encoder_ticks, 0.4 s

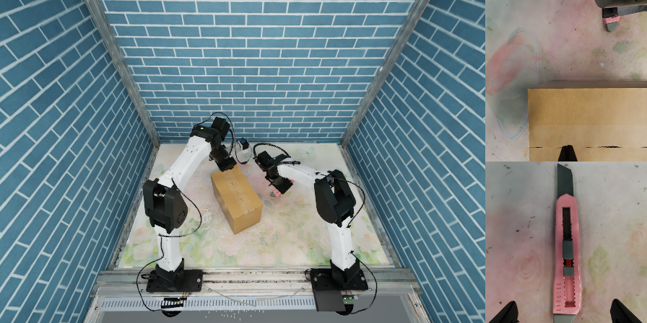R joints 33 121 95 -57 26 83, 398 -133 73, 31 -33 -89, -77 -63 -4, 71. L joints -22 112 114 -74 14 38, 387 101 221, 18 -35 -92, -89 -46 0, 0. Camera -131 62 880, 64 -1 -77, -1 -100 1
2427,3429,3126,1396,2347,2996,71,1796,3322,3348,1205,2213,2482,0

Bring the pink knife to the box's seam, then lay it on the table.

2413,3466,3118,1414,2351,2983,66,1794,3323,3348,1200,2215,2475,0
